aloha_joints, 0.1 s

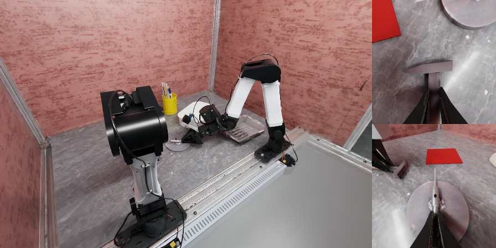R joints 43 110 32 46 -11 -5, 287 4 24, 49 70 -52, 82 -57 0, 11. L joints -10 79 29 -20 15 35, 243 213 20, 27 -32 -91, -75 -67 1, 21. Camera -270 375 561, 69 -47 -55, -57 -82 0
[-0.172, 1.378, 0.514, -0.348, 0.266, 0.607, 0.23, 0.742, 1.912, 0.551, 0.803, -0.187, -0.084, 0.12]

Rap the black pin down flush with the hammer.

[-0.174, 1.370, 0.532, -0.408, 0.257, 0.602, 0.00, 0.742, 1.912, 0.551, 0.803, -0.187, -0.084, 0.00]
